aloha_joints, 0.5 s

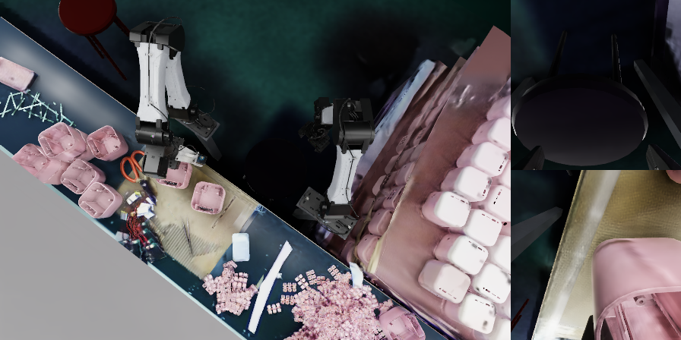R joints 29 67 43 -62 2 -83, 160 -228 805, 7 0 -100, 93 37 6, 3. L joints -144 134 60 -23 -7 46, -231 114 584, 17 -3 -99, 17 99 0, 82. Camera 155 103 1728, -13 -9 -99, -58 81 0
[-2.508, 2.331, 1.053, -0.410, -0.121, 0.795, 0.86, 0.499, 1.164, 0.743, -1.088, 0.036, -1.454, 0.03]

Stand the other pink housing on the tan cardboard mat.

[-2.548, 2.495, 1.144, -0.365, -0.161, 0.861, 0.85, 0.497, 1.161, 0.737, -1.076, 0.015, -1.464, 0.00]
